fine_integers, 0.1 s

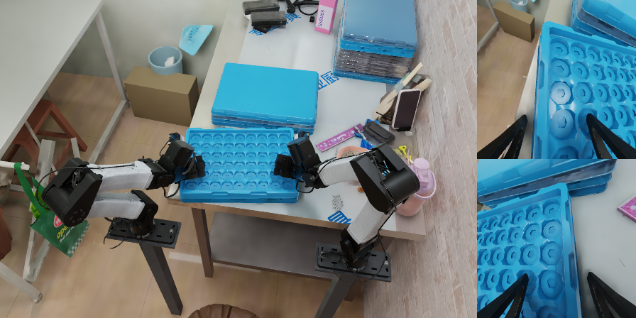R 282 -100 35, 62 32 -71, 15 -95 -29, 86. L 228 218 33, 70 -12 -71, 14 -94 30, 86. Camera -508 -74 1088, 60 11 -79, 17 -99 -1
28206,-9986,3500,-26396,-558,-9712,8611,22839,21796,3305,26863,3604,10712,8632

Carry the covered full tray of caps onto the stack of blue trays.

28181,-9983,3478,-26396,-565,-9697,8671,22872,21948,3250,26794,3621,10766,8737
